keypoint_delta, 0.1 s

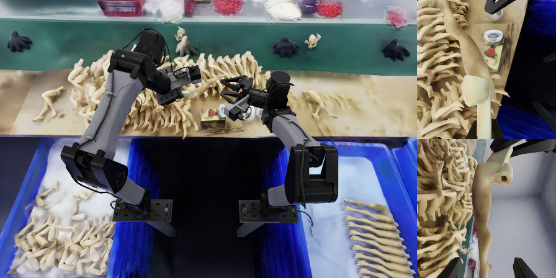R 56 615 517, -91 9 41, -2 -99 16, 52. L -89 594 474, 42 85 32, 25 22 -94, 11. Camera 884, 0 89 46, 100 -1 0

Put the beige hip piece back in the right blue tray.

R476504512502506500501498503 L500500500497497510503502490
